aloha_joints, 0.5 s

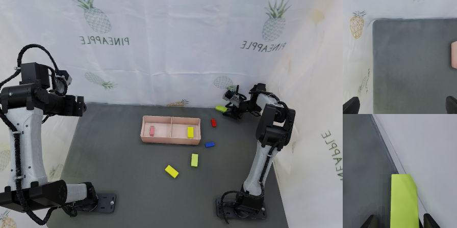R joints -13 134 98 -45 -44 -75, 479 -299 17, 26 65 -71, 92 -40 -3, 50. L joints 13 77 99 -85 7 12, 275 353 307, 46 -1 -89, -1 -100 1, 93. Camera -117 -14 926, 52 1 -85, 4 -100 2
[0.218, 1.349, 1.729, -1.479, 0.115, 0.204, 0.99, -0.221, 2.339, 1.703, -0.787, -0.764, -1.312, 0.53]

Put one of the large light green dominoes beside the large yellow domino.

[0.218, 1.349, 1.729, -1.479, 0.115, 0.204, 1.00, -0.219, 2.339, 1.693, -0.751, -0.758, -1.310, 0.54]
